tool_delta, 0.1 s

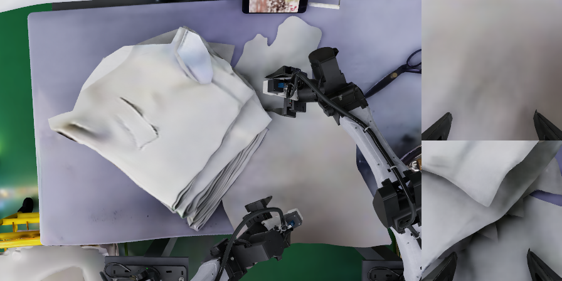R 105 1200 89, -80 60 0, 3 5 100, 80. L 124 1187 -225, 55 77 33, 51 1 -86, 91. Camera 1219, -4 100 -3, 100 4 0

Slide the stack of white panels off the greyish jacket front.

R522475442485498506501 L554493442503505495501
